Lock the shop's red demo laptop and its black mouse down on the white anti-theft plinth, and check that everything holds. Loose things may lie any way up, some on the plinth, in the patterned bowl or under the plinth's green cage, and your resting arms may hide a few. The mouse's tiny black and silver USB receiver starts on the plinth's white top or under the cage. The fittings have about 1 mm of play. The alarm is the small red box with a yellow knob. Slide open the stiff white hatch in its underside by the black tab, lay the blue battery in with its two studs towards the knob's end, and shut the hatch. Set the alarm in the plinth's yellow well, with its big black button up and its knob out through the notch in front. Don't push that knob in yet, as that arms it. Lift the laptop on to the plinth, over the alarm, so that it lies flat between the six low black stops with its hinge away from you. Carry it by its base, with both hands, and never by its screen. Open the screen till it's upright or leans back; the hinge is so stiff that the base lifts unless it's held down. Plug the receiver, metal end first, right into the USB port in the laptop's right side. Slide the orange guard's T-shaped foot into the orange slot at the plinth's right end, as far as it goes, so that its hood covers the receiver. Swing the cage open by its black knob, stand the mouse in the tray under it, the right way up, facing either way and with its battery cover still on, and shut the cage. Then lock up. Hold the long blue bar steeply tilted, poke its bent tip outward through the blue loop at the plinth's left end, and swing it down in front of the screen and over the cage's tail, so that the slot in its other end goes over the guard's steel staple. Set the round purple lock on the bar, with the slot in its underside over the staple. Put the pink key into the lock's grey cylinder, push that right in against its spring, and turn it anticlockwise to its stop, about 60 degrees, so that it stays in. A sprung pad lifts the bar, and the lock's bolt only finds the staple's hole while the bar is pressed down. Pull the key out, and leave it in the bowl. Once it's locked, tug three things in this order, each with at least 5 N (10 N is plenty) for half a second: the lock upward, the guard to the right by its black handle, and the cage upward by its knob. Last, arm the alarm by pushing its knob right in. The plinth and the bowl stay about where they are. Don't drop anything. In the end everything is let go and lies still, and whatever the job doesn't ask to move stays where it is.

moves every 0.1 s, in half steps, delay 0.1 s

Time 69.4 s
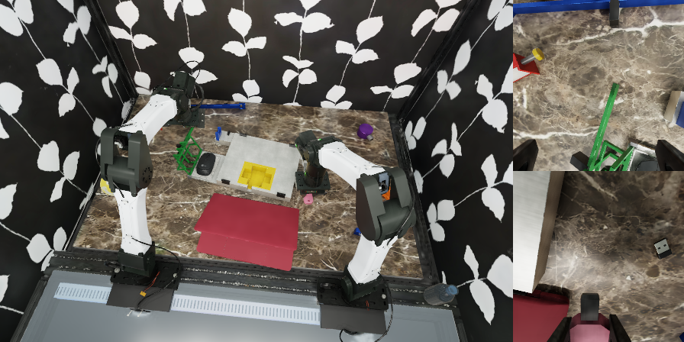C557 R548716359500600497600500505030 L436701428486586548599511508094

R572522474506474501500 L437436565552472498500
R572522476506474501500 L435432566554470498500
R570522476506474500500 L437430565554470498500
R562536479506474500500 L431434566554470500500
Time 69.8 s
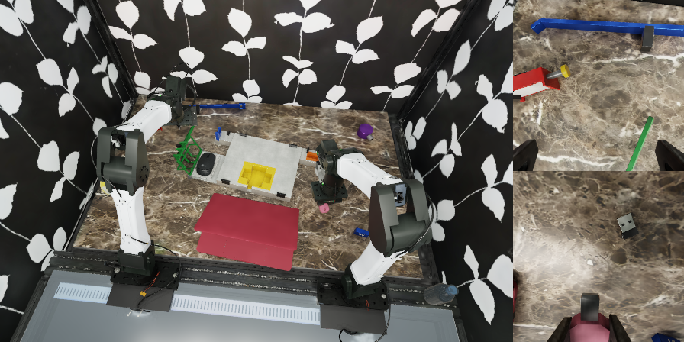C557 R561719353500600498599500514030 L427703434479579557597511521094

R557552481506476500500 L423440567556468499500
R543552486504478500500 L433446558552472500500
R526534500506484500500 L431466544548472500500
R509514513508488499500 L433484536546474500500
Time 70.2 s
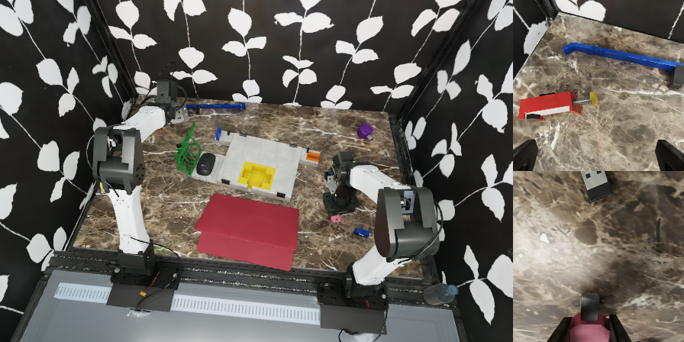C557 R569726348500600497598501522030 L417703439470569566594508534094

R501508514508492499500 L434498528542476499500
R503508508 L439508515538480499500
R502508504 L448514506534486499500
R502508502 L462520497528490498500
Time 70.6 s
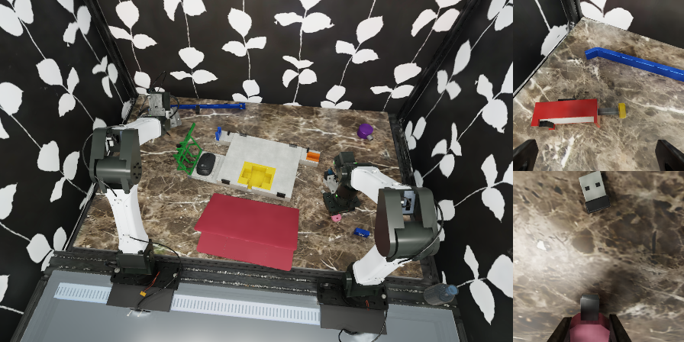C557 R569726350500600500597500525030 L407711437463563569590506543094

R502506500 L474502506526494498500
R502504500 L479492512526496498500
L483490511524498498500
L485496507520498498500
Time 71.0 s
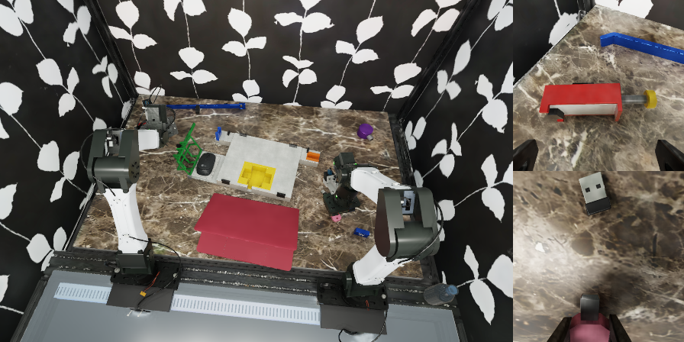C557 R569726350500600501597500526030 L404717434461560570589505545094

L487496507518500499500
L491492511518500499500
L493488513516502499500
L495488512516502499500
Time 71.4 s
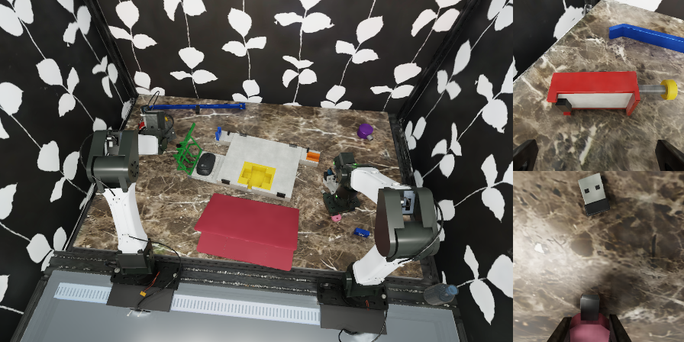C557 R569726350500600501597500526030 L402721431461559570589504546094

L495488512516502497500
L493490511514500497500
L493490511514500497500
L495486514514500499500
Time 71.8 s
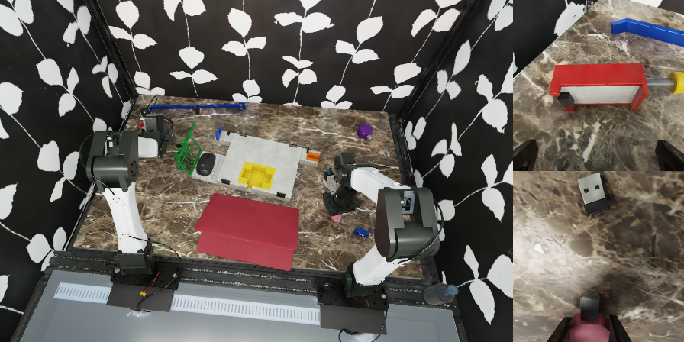C557 R569726350500600501597500525030 L401723430461559571589504546094

L497482516514502499500
L499478518514502499500
L499476518512502499500
L499476518512502497500
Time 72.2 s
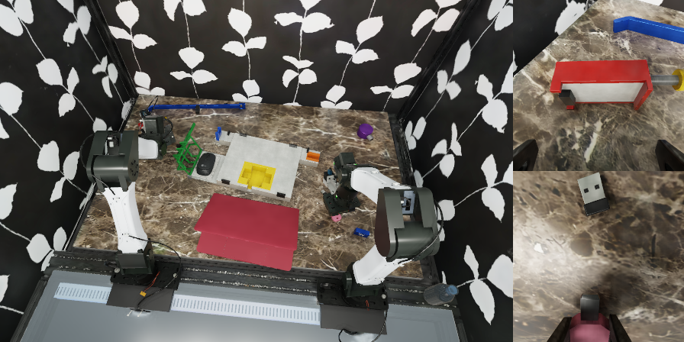C557 R569726350500600501597500525030 L401724430461558571589504546094

L499478516512500497500
L499478516512500497500
L499482512510500499500
L499486510506500500500
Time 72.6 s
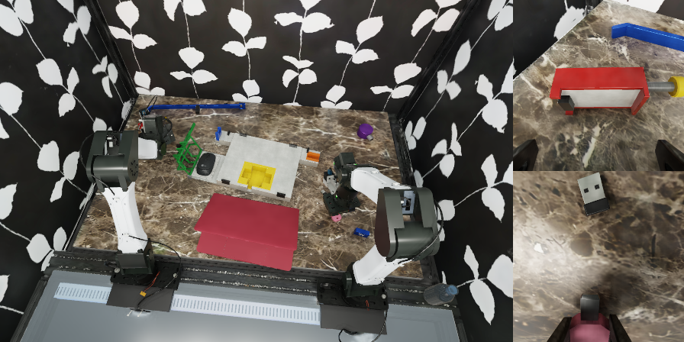C557 R569726350500600501597500525030 L401722431462556573589501545094

L499490506
L500494504
L500494502
L500494502
L500494502
L500494502
L500496502
hold
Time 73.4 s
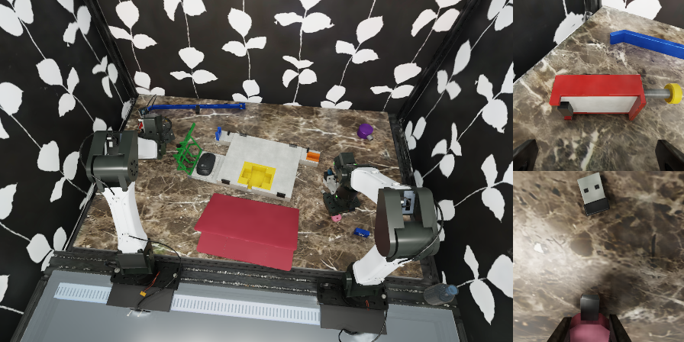C557 R569726350500600501597500525030 L401721432462555574589501545094

hold
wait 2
R500506500496500500500
R498512498492500499500
R498510500492500499500
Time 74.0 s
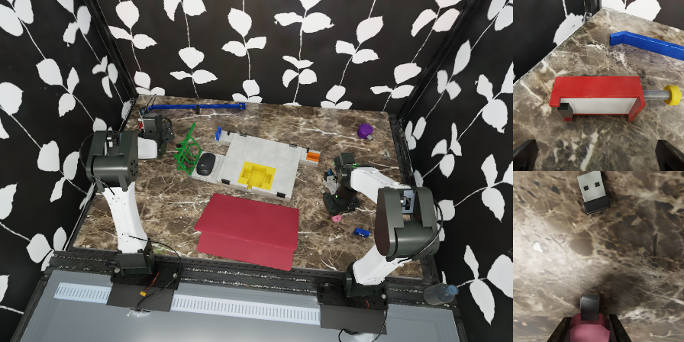C557 R569728349500600498597500525030 L401721432462555574589501545094

R498508504494498499500
R499504512496498498500
R497500516
R497500514
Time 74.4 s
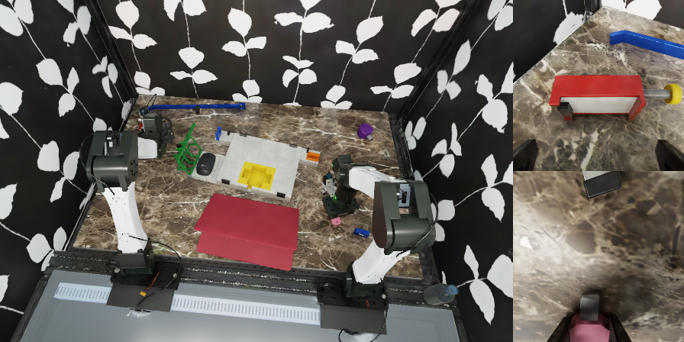C557 R569730348501600492597501525030 L401721432462555574589501545094

R497500516
R497500516
R497500516
R497500516
R499500516
R499500512
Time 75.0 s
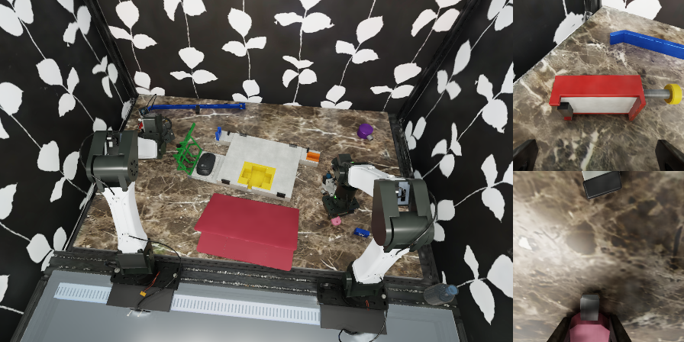C557 R569730348501600491597501525030 L401721432462555574589501545094

R499500510
R499500510
R499500510
R499500508
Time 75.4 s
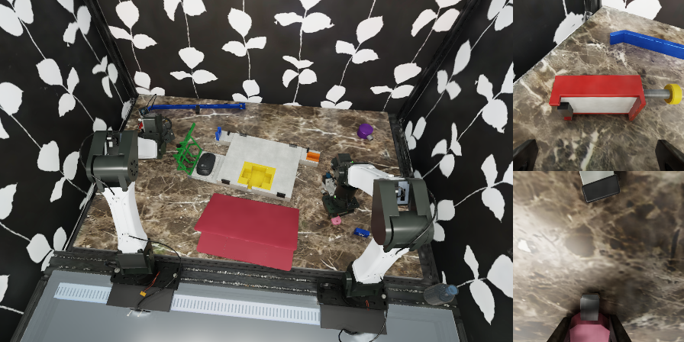C557 R569730349502600492597500526030 L401721432462555574589501545094

R498500504
R498500502
hold
hold
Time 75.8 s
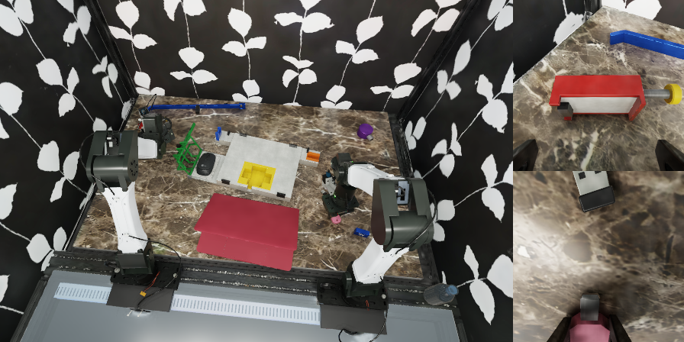C557 R569730349502600493597500526030 L401721432462555574589501545094

R498500500500500502515
R498500500500500502515
R500498496498500500510
R501498490
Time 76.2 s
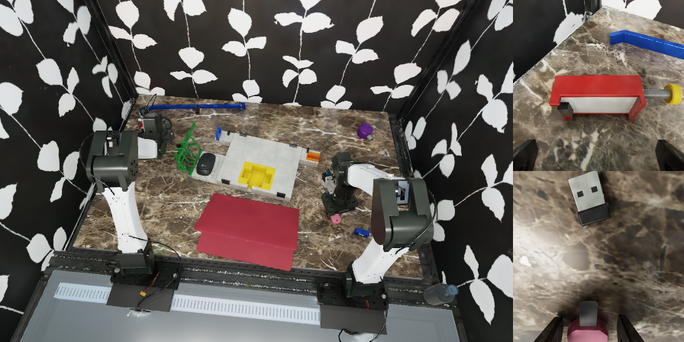C557 R569730351501600496597500526044 L401721432462555574589501545094

R501498488
R501498488
R509462483494506500522
R518424478492512501522
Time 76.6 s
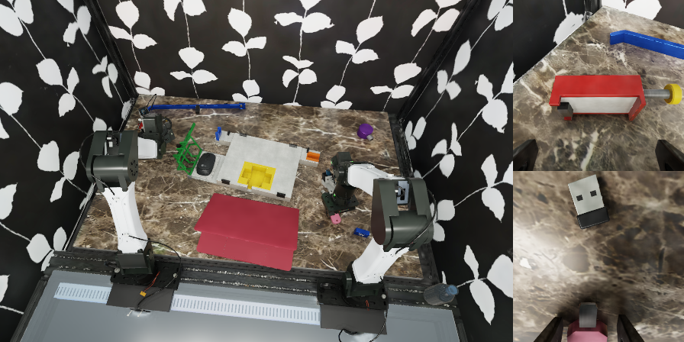C557 R569730351502600494597500526054 L401721432462555574589501545094

R536416471488524501512
R551420466488536499500
R560446449482544499500
R559466437478546500500
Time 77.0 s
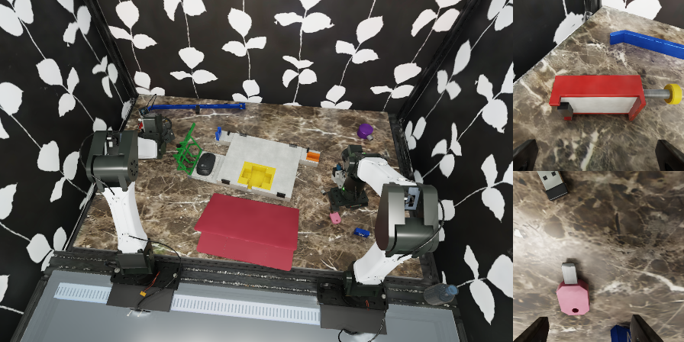C557 R576720348501599489599501511065 L401721432462555574589501545094

R553478441480542500500
R546484454486538499500
R537488465490532499500
R522490476494520500500
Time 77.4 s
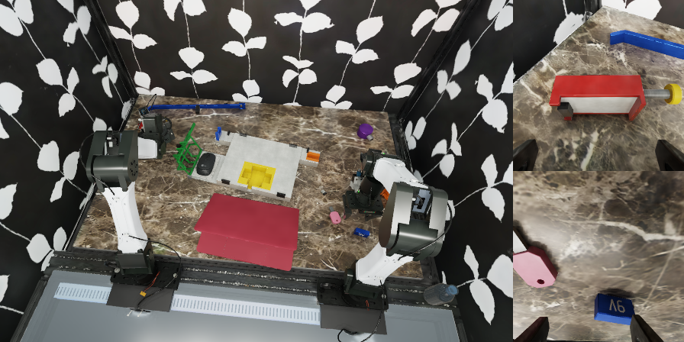C557 R584719341497598481600501491065 L401721432462555574589501546094

R518494478494516500500
R516496479494516500500
R518498476492516501500
R516500477492516501500
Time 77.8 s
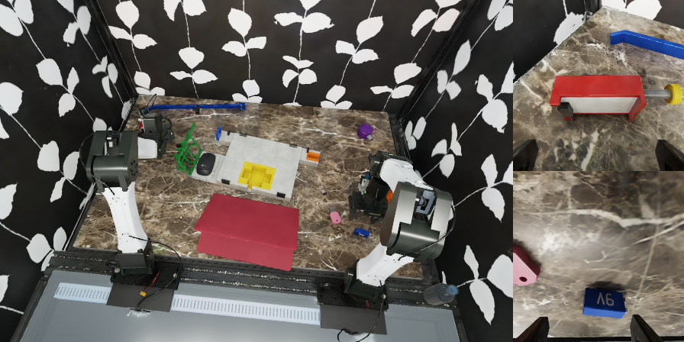C557 R587718340496598480599501483065 L401721432462555574589501546094

R514502477492514501500
R512504477490514501500
R514504475490514501500
R510504477490510501500
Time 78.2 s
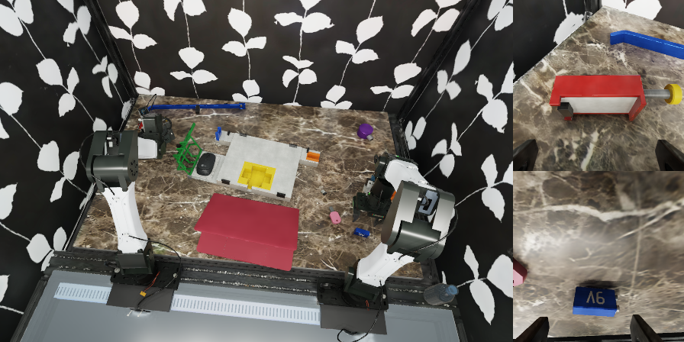C557 R590719338494597478597501477065 L401721432462555574589501546094

R506500479492508501500
R501500482494504500500
R501498484494504500500
R501498484494504500500
R501498484494504500500
R501498484
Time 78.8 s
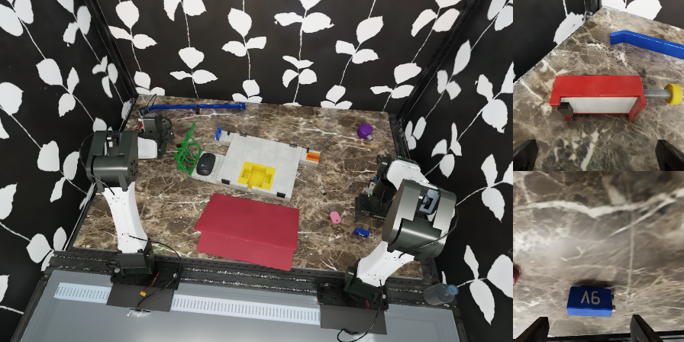C557 R591719337493597477597501475065 L401721432462555574589501546094

R499500488
R499500492
R500500496
hold
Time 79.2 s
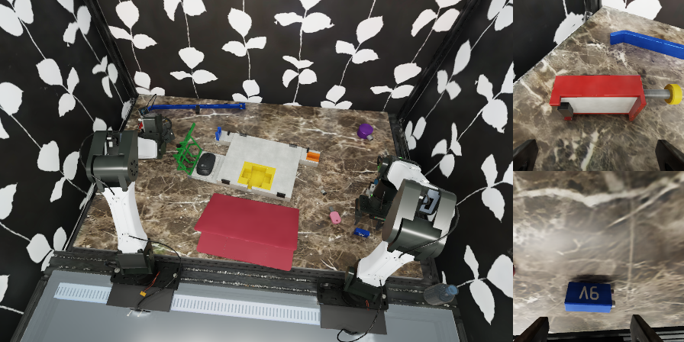C557 R590719336493597475596500474065 L401721432462555574589501546094

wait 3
R498514496
R497526492500502500500
R498528494
R500528504504504498500
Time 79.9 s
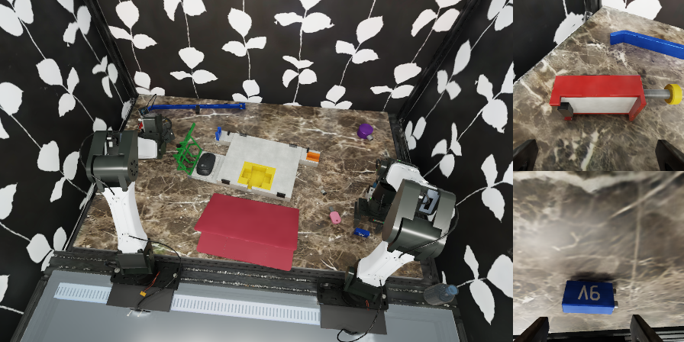C557 R589722333492596472596500473065 L401721432462555574589501546094

R503526510506504498500
R503526508506504498500
R500526506
R500524506
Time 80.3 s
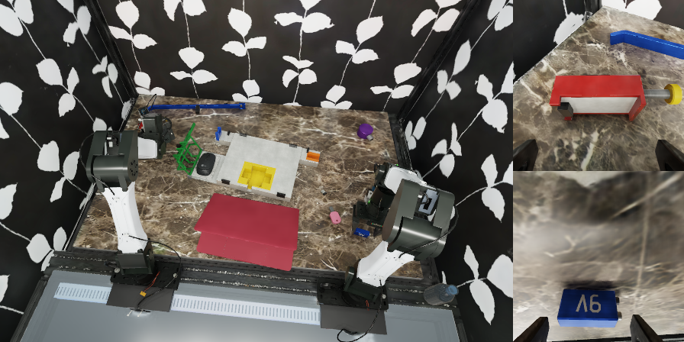C557 R589725332492596473596500472065 L401721432462555574589501546094

R503524508504504500500
R503524508
R503520508
R501514510
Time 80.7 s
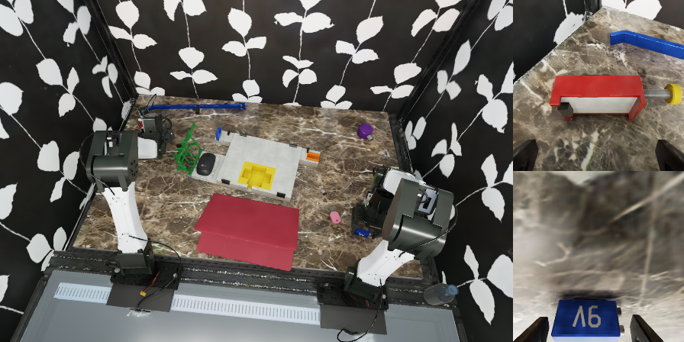C557 R589728331492596473596499471065 L401721432462555574589501546094

R501508510
R501508510
R501506510
R501506508
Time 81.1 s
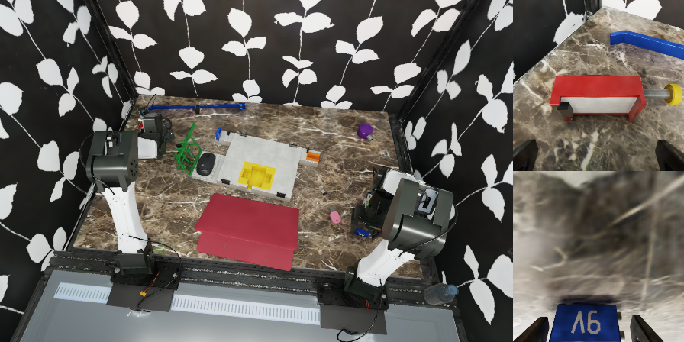C557 R589728332493596474595499470065 L401721432462555574589501546094

R499506508
R499504506
R498502504
hold
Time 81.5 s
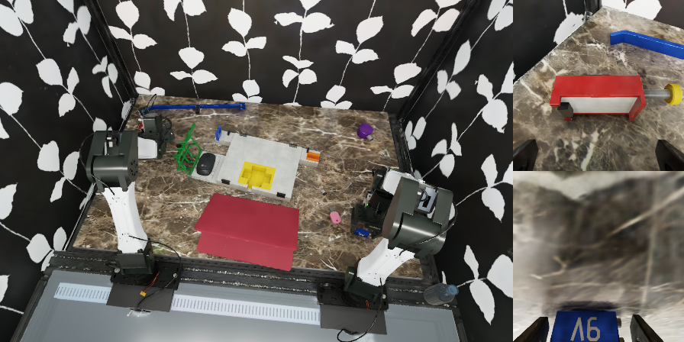C557 R590729333493596475595499470065 L401721432462555574589501546094

hold
hold
R500498500500500500460
R498498500500500500460
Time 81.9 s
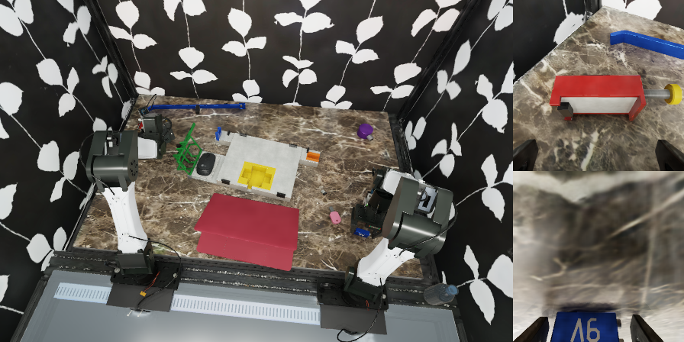C557 R590729333493597475595499470047 L401721432462555574589501546094

R500498500500500500460
R500498500500500500460
R500498500500500500460
hold
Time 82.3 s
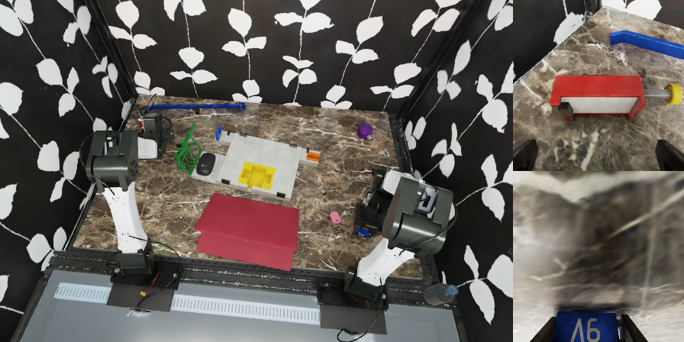C557 R590729333493597475595499470048 L401721432462555574589501546094

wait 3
R483464509504500498490
R467428517510500497490
R444426531517500493490
R431440540525504492490
R421466537525508492490
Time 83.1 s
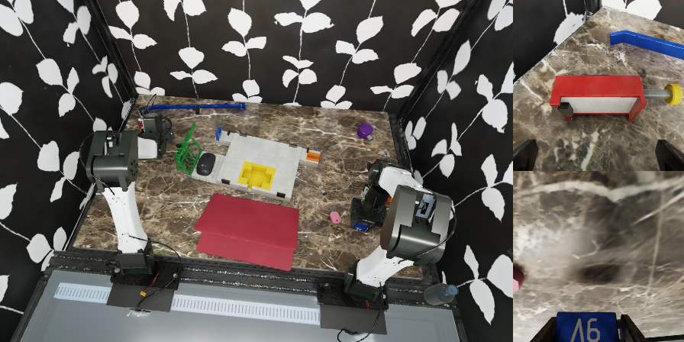C557 R583720337497598483596498473048 L401721432462555574589501546094

R421480537525512492490
R423484540527514492490
R424486546531514489490
R426486550533516489490
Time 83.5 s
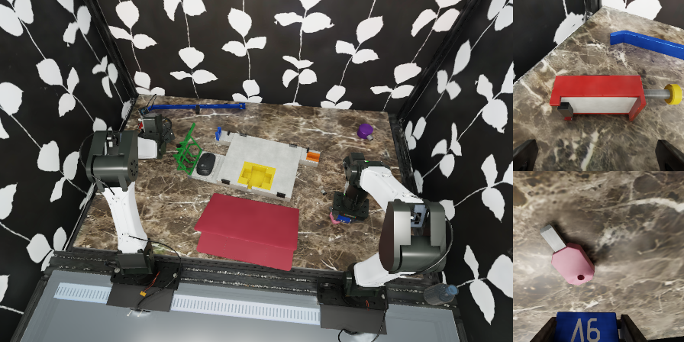C557 R568718342500600493596498473048 L401721432462555574589501546094

R428484554535516489490
R433480560539516487490
R433476566541516487490
R430472574543516486490
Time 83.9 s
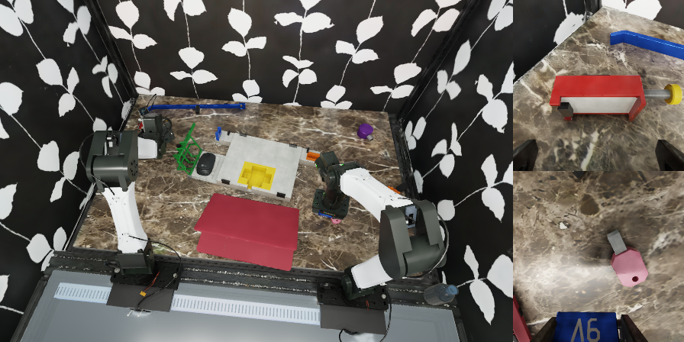C557 R555717345505600504596496471048 L401721432462555574589501546094

R428470578545516488490
R430476576543516486490
R430478574543516486490
R430478576543516486490
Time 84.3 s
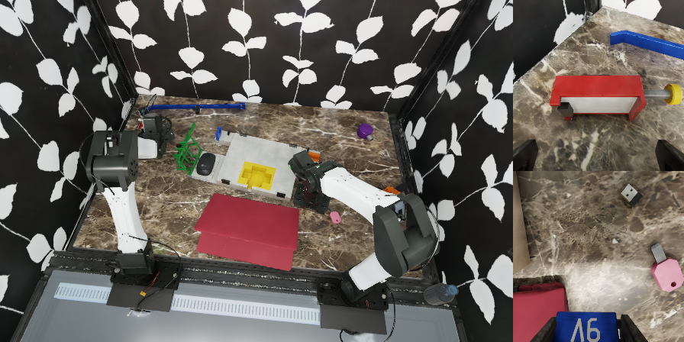C557 R543715352511598518595495469048 L401721432462555574589501546094

R428476578545516488490
R426476578545516488490
R426474576545514488490
R426476574545514488490
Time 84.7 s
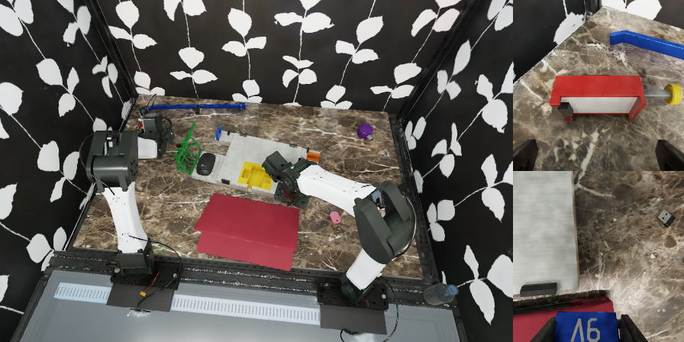C557 R530714359518593531594494466048 L401721432462555574589501546094

R426476574547514488490
R428478572547512488490
R426478572547512488490
R426476570547512488490
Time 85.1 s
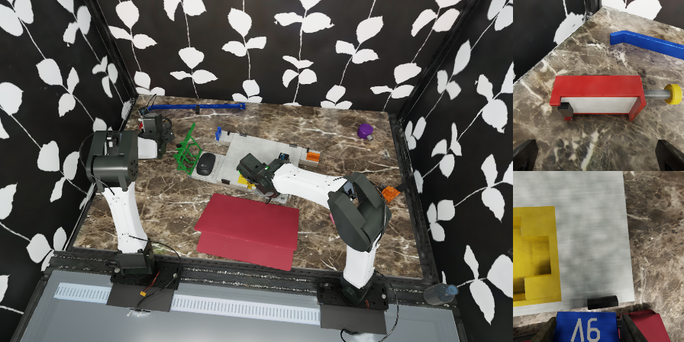C557 R517714366524586545593494463048 L401721432462555574589501546094

R426474570547512488490
R427474566545512488490
R429476564545510486490
R433476562543510484490
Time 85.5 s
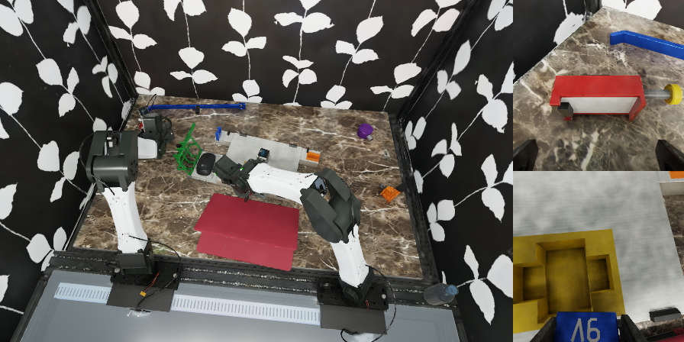C557 R502714375528577558591497460048 L401721432462555574589501546094

R435476560543510484490
R438476555543510484490
R448476548541510485490
R461476539535508485490
